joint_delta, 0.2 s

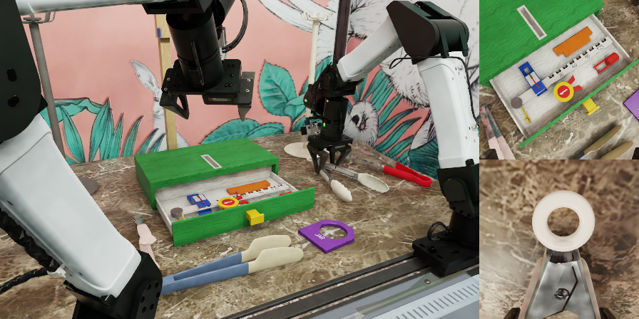R joints 3 116 78 -48 -1 0, 381 -277 24, 6 2 -100, 6 -100 -1, 50. L joints -49 66 72 -58 -11 -14, 219 99 258, 51 -33 -79, -53 -85 2, 93. Camera -320 291 410, 84 -37 -38, -40 -91 0

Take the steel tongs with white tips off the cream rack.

R506513487480511505458 L500500500500500500501
